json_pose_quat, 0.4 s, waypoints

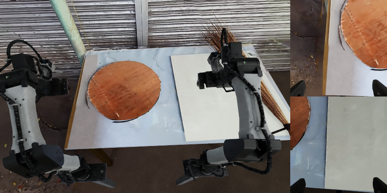R 310 -305 285, 43 6 -90, 6 -100 -4, 94. L 303 371 286, 48 -2 -88, 7 -100 6, 94. Camera -123 -6 874, 54 -1 -84, -4 -100 -1
{"right": {"position": [0.310, -0.305, 0.285], "rotation": [0.028, -0.974, -0.022, -0.224], "gripper": 0.094}, "left": {"position": [0.303, 0.371, 0.286], "rotation": [0.021, 0.968, 0.040, 0.246], "gripper": 0.094}}

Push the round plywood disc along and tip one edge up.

{"right": {"position": [0.402, -0.225, 0.242], "rotation": [0.247, -0.957, 0.000, -0.149]}, "left": {"position": [0.367, 0.400, 0.242], "rotation": [0.231, 0.917, 0.157, 0.285]}}
